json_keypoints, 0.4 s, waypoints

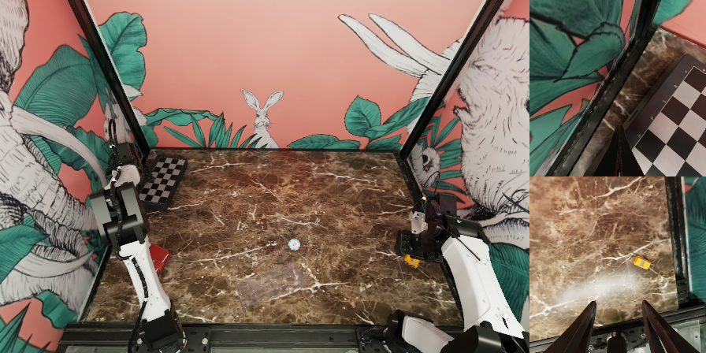R 209 -359 141, 26 -7 -96, -25 -97 1, 60. L 535 539 50, 50 29 -81, 52 -86 1, 0. Camera -124 67 878, 64 -1 -77, 0 -100 2
{"right": {"points": [178.2, -350.6, 256.8, 218.9, -320.6, 140.8, 199.1, -398.3, 141.5]}, "left": {"points": [475.2, 503.3, 147.6, 540.3, 530.1, 50.0, 530.0, 547.3, 49.8]}}

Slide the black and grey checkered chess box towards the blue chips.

{"right": {"points": [178.1, -350.5, 256.7, 218.9, -320.8, 140.7, 199.0, -398.3, 141.5]}, "left": {"points": [483.6, 516.0, 158.4, 553.9, 552.8, 67.8, 542.6, 569.3, 67.8]}}
